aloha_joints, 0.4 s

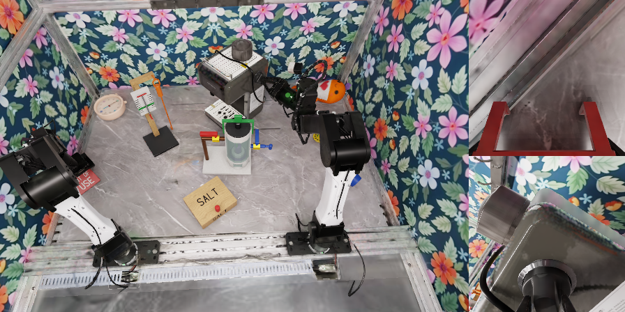R joints 3 111 62 51 -38 60, 522 -175 226, 75 66 0, 35 -39 -85, 20. L joints 37 102 63 -38 1 -8, 282 519 32, 14 13 -98, 69 -72 0, 84. Camera -188 -35 875, 53 -2 -85, -5 -100 -1
[0.638, 1.784, 1.093, -0.666, 0.019, -0.131, 0.92, 0.045, 1.934, 1.085, 0.886, -0.666, 1.039, 0.22]

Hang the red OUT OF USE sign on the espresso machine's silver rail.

[0.599, 1.637, 1.163, -0.860, 0.058, -0.108, 0.77, 0.041, 1.935, 1.089, 0.886, -0.677, 1.658, 0.11]
